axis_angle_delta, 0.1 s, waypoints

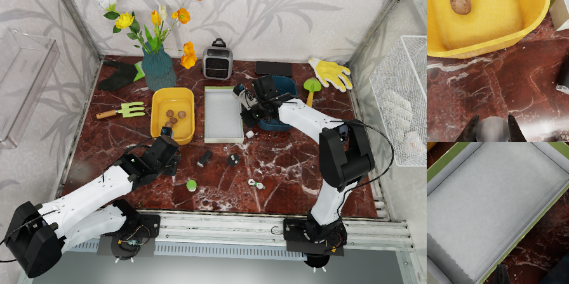R 398 -75 79, 37 39 -84, 72 -69 0, 0. L 212 189 83, 55 -9 -83, -16 -99 0, 26. Camera -130 27 891, 45 1 -89, 3 -100 1

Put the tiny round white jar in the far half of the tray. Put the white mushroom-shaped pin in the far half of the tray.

right position: -0.3 -0.2 0.0; rotation: -0.38 0.01 0.92 5.5; gripper: 3.4
left position: 0.0 0.0 0.0; rotation: 0.62 0.74 0.24 0.5; gripper: 0.0
